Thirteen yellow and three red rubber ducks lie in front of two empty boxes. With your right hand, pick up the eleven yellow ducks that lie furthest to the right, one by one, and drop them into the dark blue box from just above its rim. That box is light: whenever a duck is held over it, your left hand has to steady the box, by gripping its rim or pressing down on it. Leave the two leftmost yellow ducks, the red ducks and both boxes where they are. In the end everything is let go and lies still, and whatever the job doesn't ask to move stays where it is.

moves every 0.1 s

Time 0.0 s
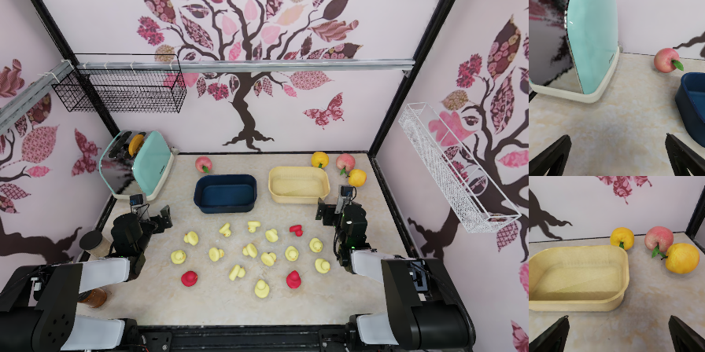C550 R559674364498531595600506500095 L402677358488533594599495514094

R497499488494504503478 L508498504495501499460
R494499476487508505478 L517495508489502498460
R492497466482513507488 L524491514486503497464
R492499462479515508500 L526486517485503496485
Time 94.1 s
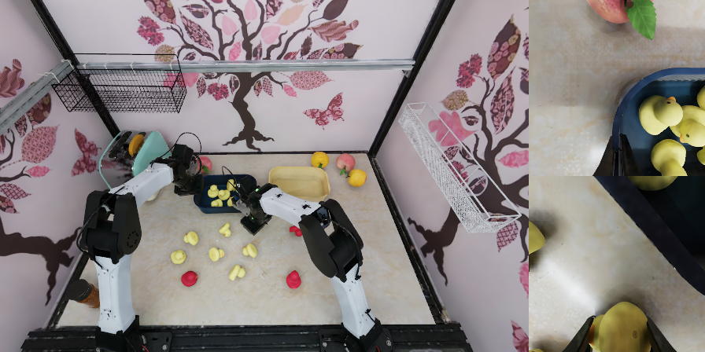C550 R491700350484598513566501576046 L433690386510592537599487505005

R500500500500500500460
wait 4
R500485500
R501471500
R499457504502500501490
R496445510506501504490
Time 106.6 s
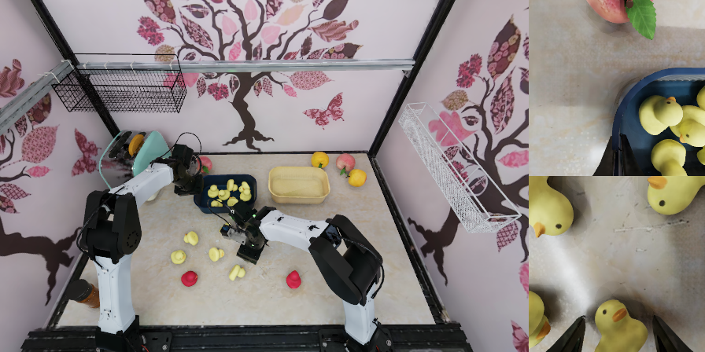C550 R488699327480598507535501594064 L433690386510592537599487505005

hold
hold
hold
hold
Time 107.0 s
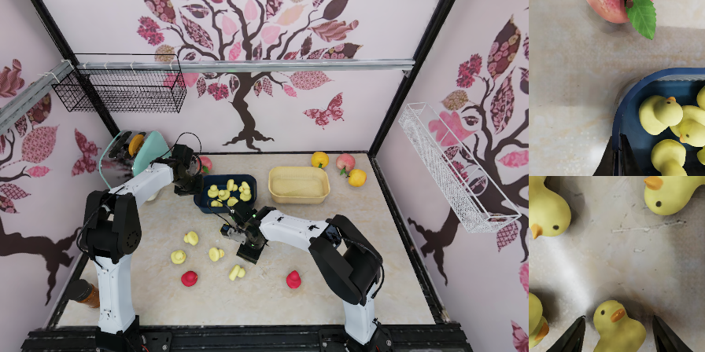C550 R488699327480598507535500594064 L433690386510592537599487505005

R501500500499500500460
R500500500499500500460
R500500499499500500460
R500500499499500500466
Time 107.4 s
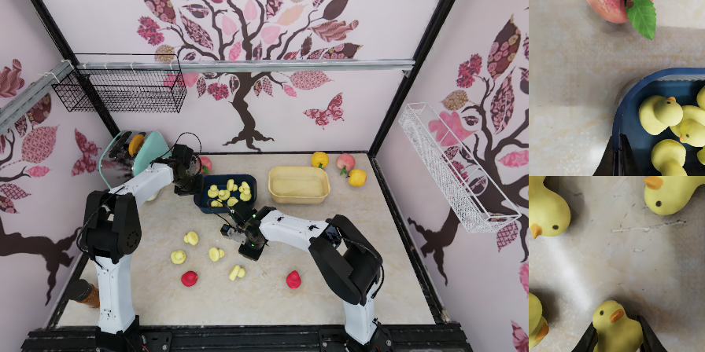C550 R488700327480598507535500594035 L433690386510592537599487505005

R500500500499500500466
R500500500499500500466
hold
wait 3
R500485499
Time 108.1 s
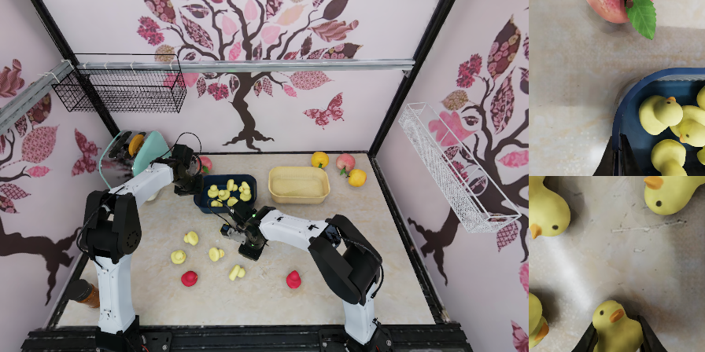C550 R488699327481598507535501594035 L433690386510592537599487505005

R500471499
R497458505502501503490
R495450510505502505490
R492448517508504508490
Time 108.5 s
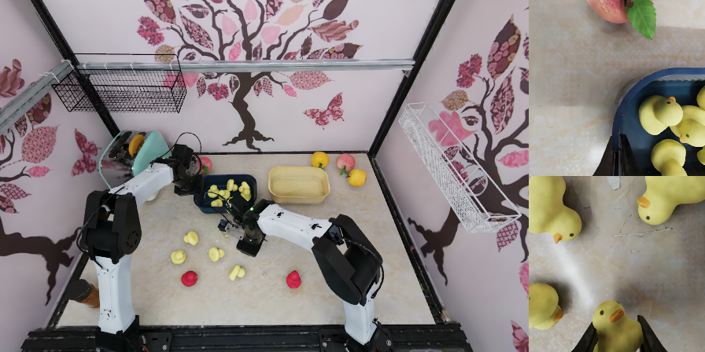C550 R487692328481598506536501593035 L433690386510592537599487505005

R491447522510505510490
R488450531511506511490
R487455536512507511490
R484461540512507512490
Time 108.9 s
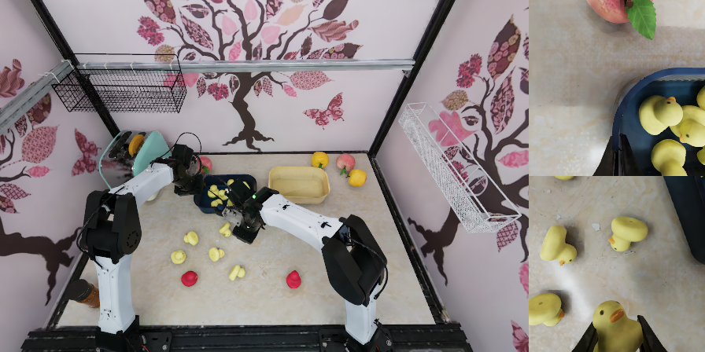C550 R483681336473595514540498591035 L433690386510592537599487505005

R483469542512507511490
R481477545512507511490
R479483548512507511490
R478485550512507511490
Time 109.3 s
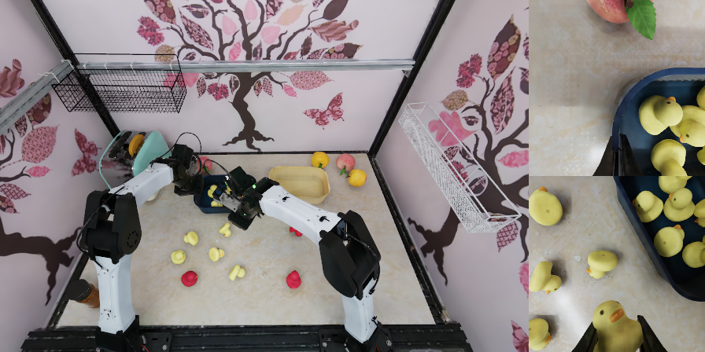C550 R478677347466591523546495589035 L433690386510592537599487505005

R477484551513507512490
R476483553514508513490
R477483552515508513490
R477482554515508513490
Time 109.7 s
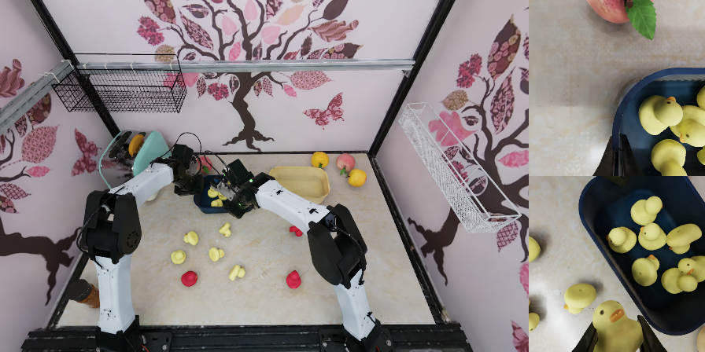C550 R472678360461586532552492585035 L433690386510592537599487505005

R477482555515508513490
R477482556516508513490
R477482555516508513490
R478483555516509513490
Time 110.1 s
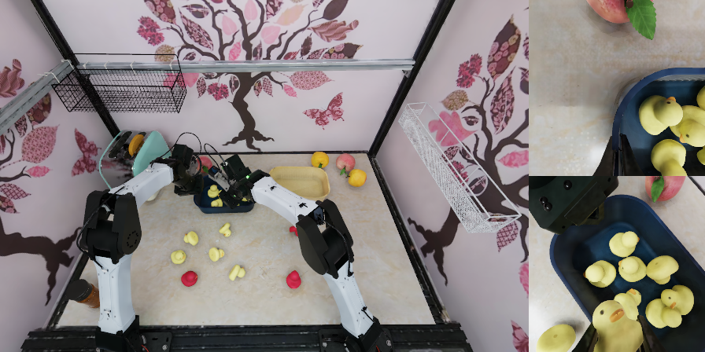C550 R465679373455580541557491581035 L433690386510592537599487505005

R478482555516509514490
R485481542514507511490
R487481539513507510490
R487480537513507510490
